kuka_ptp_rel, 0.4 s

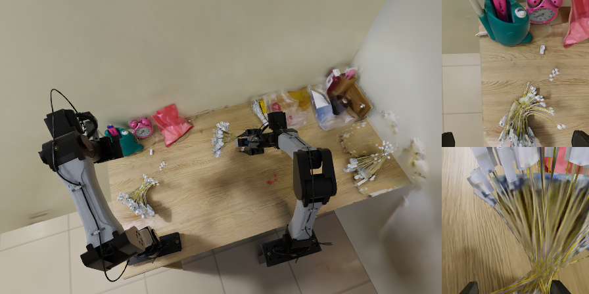R joints -8 111 68 -21 -49 -91, 399 -79 82, 20 78 -59, 89 11 45, 58. L joints 13 77 97 -85 6 11, 252 367 304, 42 10 -90, 27 -96 2, 92. Camera -93 4 992, 46 0 -89, -1 -100 0

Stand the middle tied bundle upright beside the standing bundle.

R: PTP_REL {A1 -0.03, A2 0.05, A3 -0.19, A4 0.40, A5 -0.16, A6 0.21}
R: GRIP(17.6)
